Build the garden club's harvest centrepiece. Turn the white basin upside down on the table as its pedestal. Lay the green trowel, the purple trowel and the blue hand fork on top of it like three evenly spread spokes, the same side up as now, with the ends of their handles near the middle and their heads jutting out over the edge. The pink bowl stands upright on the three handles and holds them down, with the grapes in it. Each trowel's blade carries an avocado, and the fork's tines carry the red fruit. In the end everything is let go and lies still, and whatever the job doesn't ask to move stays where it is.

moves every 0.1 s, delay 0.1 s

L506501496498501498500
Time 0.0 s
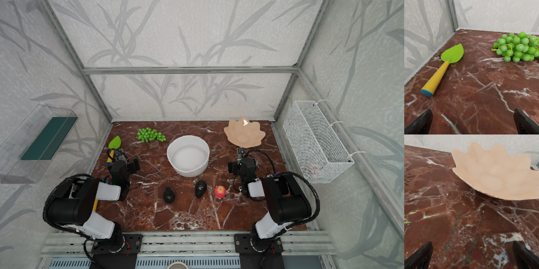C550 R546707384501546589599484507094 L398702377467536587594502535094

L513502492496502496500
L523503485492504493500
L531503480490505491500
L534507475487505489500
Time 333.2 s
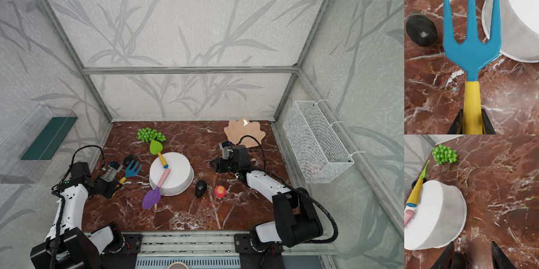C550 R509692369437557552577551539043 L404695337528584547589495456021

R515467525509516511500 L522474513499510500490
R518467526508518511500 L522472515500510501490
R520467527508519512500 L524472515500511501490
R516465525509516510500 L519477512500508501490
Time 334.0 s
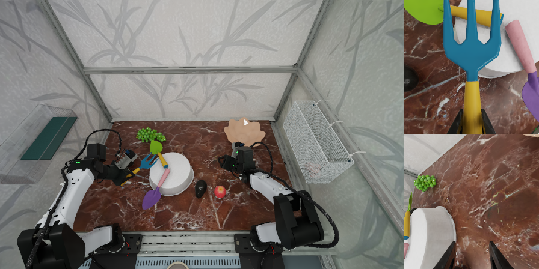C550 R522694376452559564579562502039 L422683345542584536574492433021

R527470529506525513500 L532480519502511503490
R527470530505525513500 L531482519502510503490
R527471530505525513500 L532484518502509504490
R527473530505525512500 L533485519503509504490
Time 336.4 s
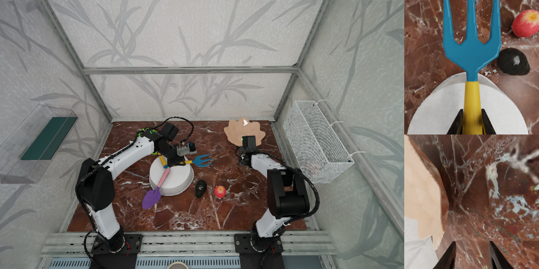C550 R559706391506580559495560420039 L477688360548588506520496402021

R508476527510507502500 L505503510506503500490
R507476525510506501500 L504501509505502500490
R506475524510504501500 L502500508505502501490
R506474524511503500500 L501500507504501501490
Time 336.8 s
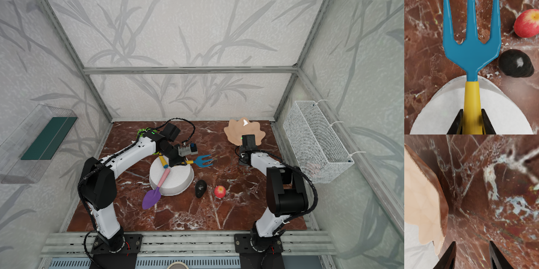C550 R560707392508581558491558419039 L478689361548587507518498402021

R505474525511502500500 L500498506504501501490
R505474525511502500500 L500498506504501501490
R504477522511501500500 L500498506504501501490
R502484516508501500500 L500498506503500501490
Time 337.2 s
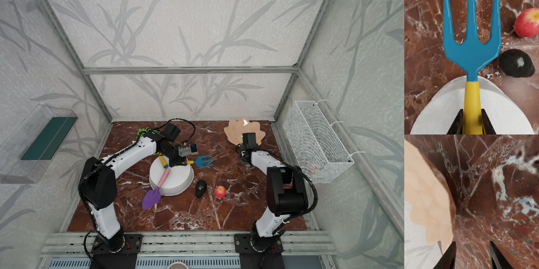C550 R561704395509579561489561422039 L478690361548588507517498401021

R501492509505500500500 L500498505
R500495505503500500500 L500498504
R500497503 L501497503
R500498502 L501496503
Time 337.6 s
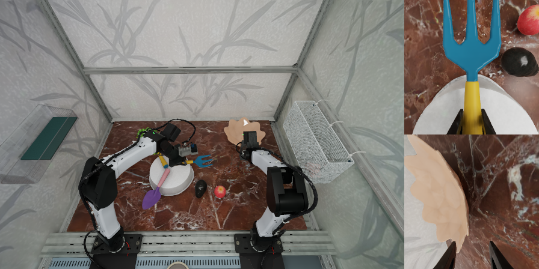C550 R561701397509576565489565425039 L478690362547588508517500401021

L502496503
L501497502
hold
hold
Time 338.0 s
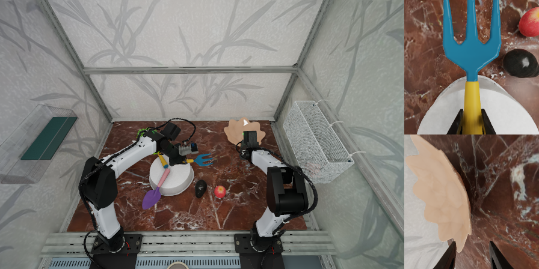C550 R561700398509575565488566426039 L478689363547588509517501401021

hold
R501504503
R501508506
R502512511
R502514513501500499500
R502513516 L501505497500502500490
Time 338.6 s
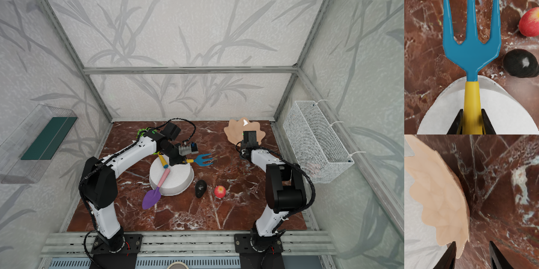C550 R562703400510576564488565425039 L478689363547588509517501401021

R502512516 L501510496501503500490
R502506513 L501510496501503500490
R502505511 L501515494500504500490
R501504510 L501516493500504500490
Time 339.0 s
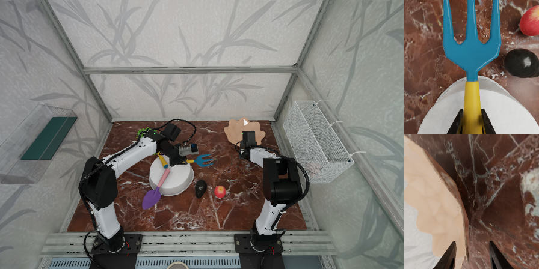C550 R563708404510576565488565425039 L479690363547588509516502401021

R500506510 L501516493500504500490
R500507508 L501516493500503500490
R500507507 L502514494
R500506507 L502513495
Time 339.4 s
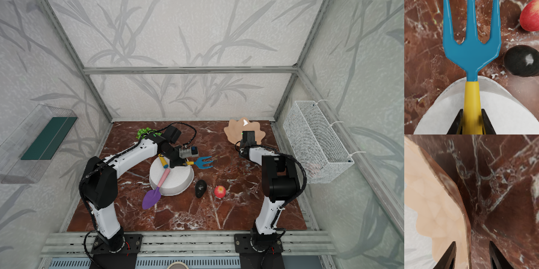C550 R564710406511575565488566426039 L478693362547588509513503401021

R499506507 L501513495
R499505505 L501512496
R499503503 L500510495
R499501502 L500508495
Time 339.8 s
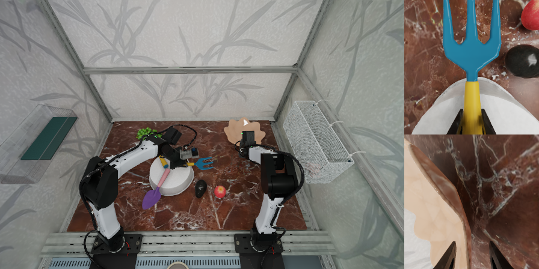C550 R564712408511575565488566426039 L479695362548587509513504401021

R498500502 L500507495
R498500501 L499507494
R498501500 L499507494
R498502500 L499506495
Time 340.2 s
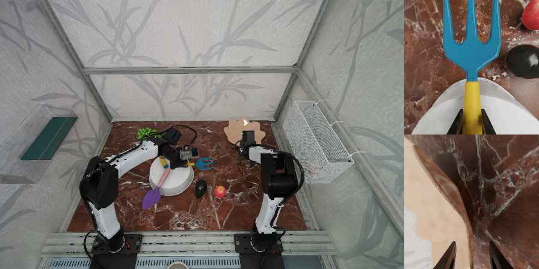C550 R564711408511575566488567426039 L479696362548587509512504401021

R498502500 L500502497
R498502499
hold
hold
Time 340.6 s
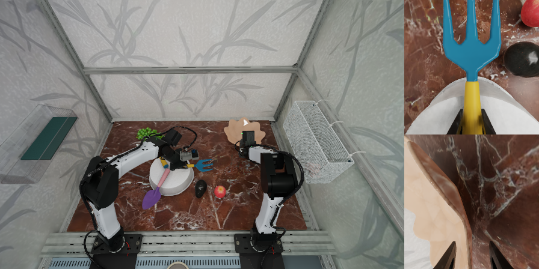C550 R564712409510575566489566426039 L479697361547588508512503401021

hold
R499500499500500500462 L501499499499501499536
R499500499500500500462 L501499499499501499536
R500500499500500500484 L500499500500500500523
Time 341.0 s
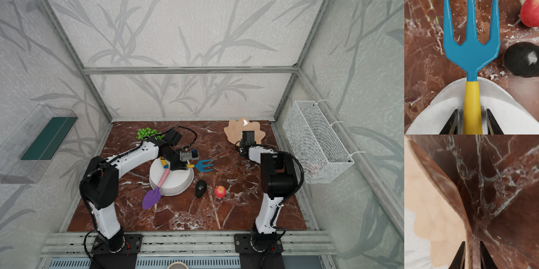C550 R564712409510575566489567426011 L479697361548588508512503401043

R501501498
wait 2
L498493500
L497487500
L493473502501499500500
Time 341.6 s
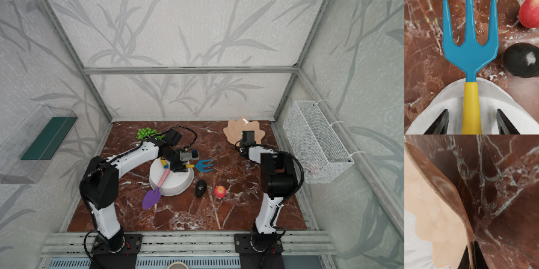C550 R564711409510574566489567426004 L479697361548588507511502401055

L489459505502497499500
R500494498 L482451511504496498500
R499486498 L474448514506494497500
R499485498 L476459511505495497500
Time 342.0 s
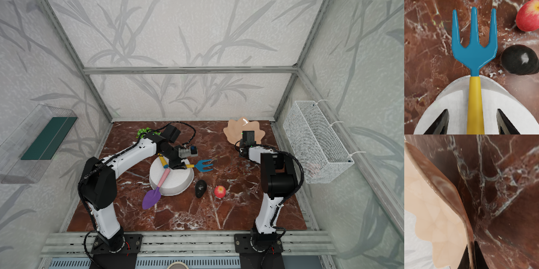C550 R564711409510574566489567426004 L477690362548587509513503401055

R496473497499496500497 L474466513505495498506
R493462496500492500497 L473472516505495498506
R483452495501485500497 L470474522506494497508
R475445495504480500497 L466474527507493497505
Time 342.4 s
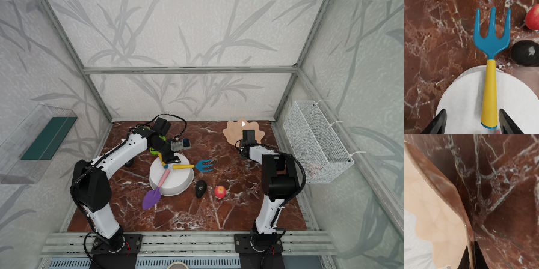C550 R562710406508578563492563423004 L469683368548586515519506402061

R468442496506477500497 L467475528508494497506
R463444495506475501497 L469475528509495497500
R469456498505480501497 L480479519507498497500
R467460496505480501497 L480482520507498497500
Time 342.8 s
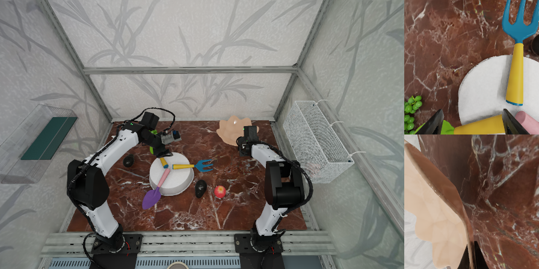C550 R555699403495578562507563422004 L458680376548585523528511404068

R466460493505480501497 L478484523507497497500
R460456490506478501497 L472485528507496497508
R456450490507476502497 L467487533508494498508
R456449490508476502497 L468490535508495498508
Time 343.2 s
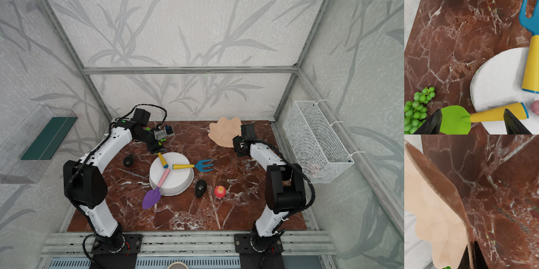C550 R545695399484580558522560423004 L451677382548582530532515406073

R456451489507476503497 L470493534508495498500
R457455486506476503497 L470493534508496498505
R456457484506476503497 L469492535509495498500
R456457482506476503497 L468491536510496498506
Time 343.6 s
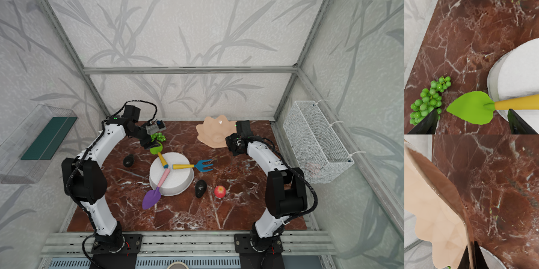C550 R532688395470579554538561431004 L440677391547580537538519410081

R455456481506476503497 L468492535510496498500
R455456481506476504497 L468493535510496498506
R456456480506476504497 L468494535509496498500
R457458478505475504497 L468495535509497498505
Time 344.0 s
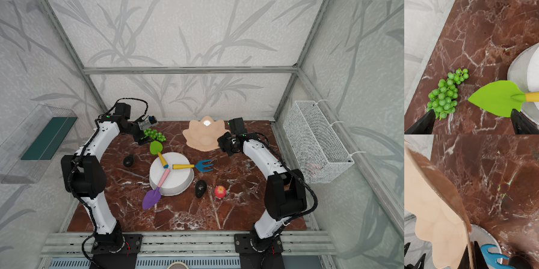C550 R518682390459579545552561441004 L430677400545577544544524413088

R457460477505475504497 L467496535510497498500
R456462476504474504497 L467501533509498498500
R455467474503474504497 L468504531509498498500
R455472473502474504497 L471509530508499499500
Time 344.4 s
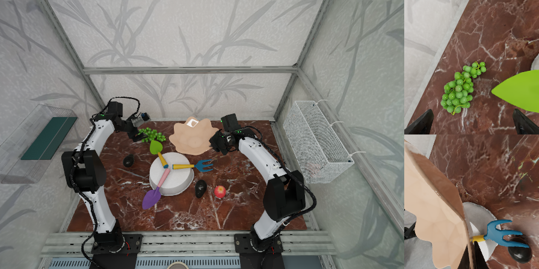C550 R506673383449578537564563456004 L420680408544574550548528417092

R456478473500474504497 L474513528507500499500
R457483472499473503497 L479518527507502499500
R461485474499474503497 L483520524506503500500
R469486478500479504497 L488515518505503500500
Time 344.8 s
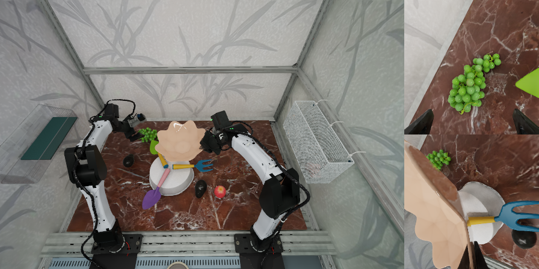C550 R492669375442578523573563473004 L412687415545573552549529418092

R475489481500481504497 L492511516505503500500
R479491484500483504497 L495507515505503500500
R479491486500484505497 L495506515505503500500
R480491486500486505497 L494507513504502500500
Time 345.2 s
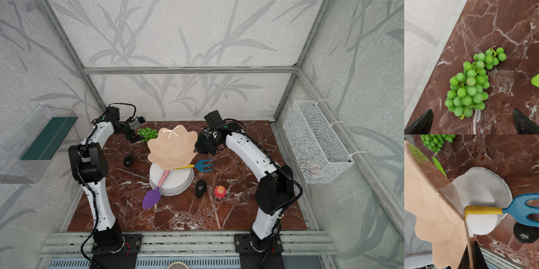C550 R486669371439578513577562486004 L411694418546573551546530416092

R483489488499488505497 L494505511504501500500
R485489490499490505497 L494503510504501500500
R486489492499491505497 L495502510504501500500
R486491491499491505497 L495504510503501500500
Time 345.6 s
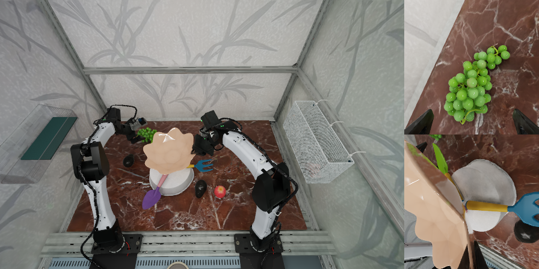C550 R483670368438578508578562492004 L410697419546573551544531416092

R486492490499490505497 L495505510
R485492490499490505497 L496505509
R487490492499492506497 L496501508
R489489493499494506497 L496498508
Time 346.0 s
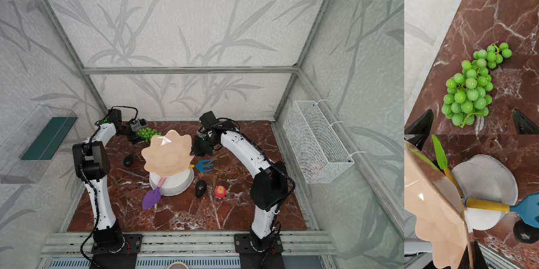C550 R481671367438579504579562497004 L410700420547573550544531415092

R490488494499496506497 L496498507
R491488494499497506497 L496498506
R491488494498497505497 L496498506
R491488494498497505497 L496498506
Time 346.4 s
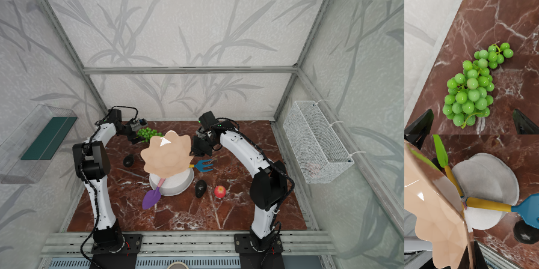C550 R481671367438578503578562499004 L410700421547572551543531416092

R492489495499497505497 L496497505
R494492497499498504497 L497497503
R497497498 L498497502
L500498501
